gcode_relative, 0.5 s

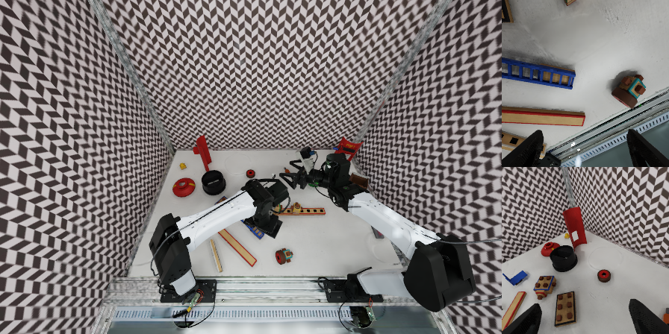R 383 -76 255, 55 79 -27, 80 -59 -12, 84. L 185 22 139, -7 -13 -99, -46 -87 15, 80. Camera -44 66 797, 63 1 -78, 0 -100 -1

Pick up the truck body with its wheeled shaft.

T1 G91 G1 X0.0 Y0.0 Z0.0 A0.1 B0.0 C0.0 S84.6
T2 G91 G1 X-38.3 Y-27.9 Z-39.0 A0.4 B-6.9 C-22.5 S79.0
